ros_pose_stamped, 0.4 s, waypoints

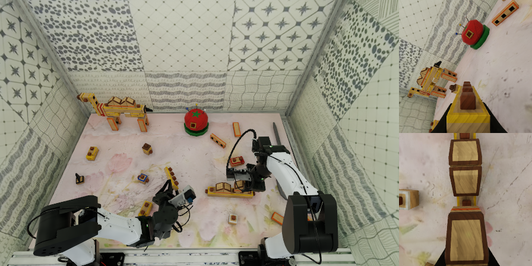R 251 -256 88, 1 26 -96, 100 -8 -1, 30. L 249 42 116, 99 -7 -15, -16 -53 -83, 31. Camera -107 -68 869, 63 0 -77, -1 -100 0
right_pose: {position: {x: 0.2508, y: -0.2558, z: 0.0884}, orientation: {x: -0.728, y: -0.673, z: -0.093, w: 0.095}}
right_gripper: {position: 0.0305}
left_pose: {position: {x: 0.2490, y: 0.0423, z: 0.1160}, orientation: {x: -0.651, y: 0.388, z: -0.583, w: 0.292}}
left_gripper: {position: 0.0310}

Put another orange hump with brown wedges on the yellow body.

right_pose: {position: {x: 0.2525, y: -0.2494, z: 0.0759}, orientation: {x: -0.723, y: -0.676, z: -0.108, w: 0.094}}
right_gripper: {position: 0.0000}
left_gripper: {position: 0.0000}
